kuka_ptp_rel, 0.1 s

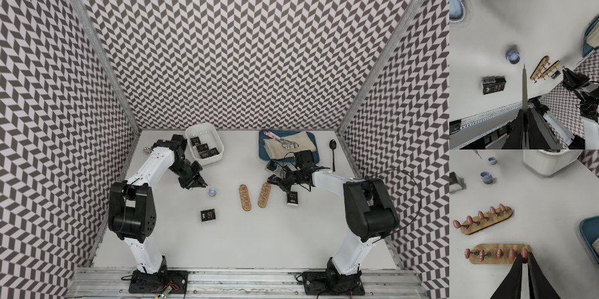R joints 11 105 60 -14 -37 -51, 383 -130 58, 27 67 -69, 94 -34 4, 10. L joints -8 103 84 -70 37 -39, 318 157 136, -8 -60 -79, 53 -70 48, 8. Camera -105 64 884, 63 1 -78, 1 -100 -1

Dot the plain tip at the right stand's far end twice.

R: PTP_REL {A1 0.01, A2 0.31, A3 0.16, A4 -0.01, A5 0.01, A6 -0.02}
R: GRIP(6.8)
L: PTP_REL {A1 0.04, A2 0.35, A3 0.02, A4 -0.03, A5 0.12, A6 0.01}
L: GRIP(0.0)
